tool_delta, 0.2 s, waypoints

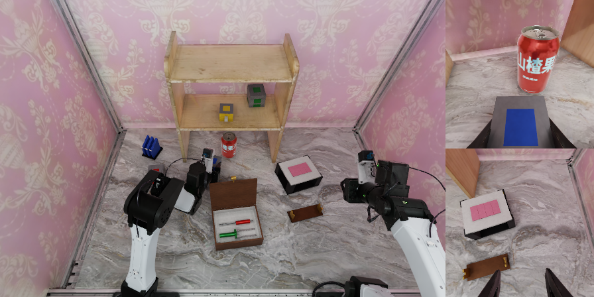R 399 684 416, 0 71 71, 100 1 -1, 49. L -43 823 604, 32 30 90, 94 -1 -33, 51. Camera 883, 0 77 64, 100 1 0

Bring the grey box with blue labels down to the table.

R500500500500500500501 L471500502499495502495
